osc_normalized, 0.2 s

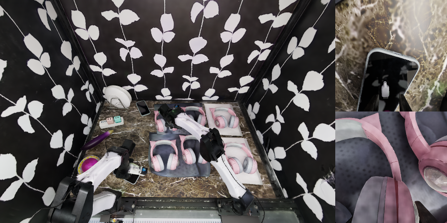R 472 -5 62, 46 -17 -87, -24 -97 6, 57. L 153 266 40, -2 2 -100, -99 12 2, 30. Camera -109 58 897, 64 -1 -77, 0 -100 2

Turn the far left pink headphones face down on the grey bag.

[-0.002, 0.000, -0.010, 0.000, 0.000, 0.000, 0.63, 0.000, 0.002, -0.022, -0.004, -0.002, -0.005, 0.35]
